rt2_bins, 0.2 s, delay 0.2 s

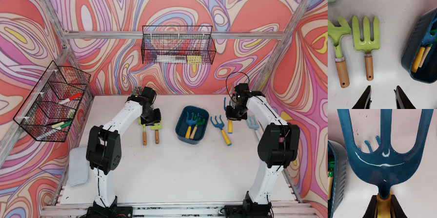R 442 -306 131, 25 2 -97, -15 -99 -6, 19. L 411 104 140, 22 -32 -92, 3 -94 34, 36. Camera -123 67 899, 64 -1 -77, -1 -100 0

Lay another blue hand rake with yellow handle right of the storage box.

0 126 94 110 125 132 129 255 128 128 128 128 128 128 159
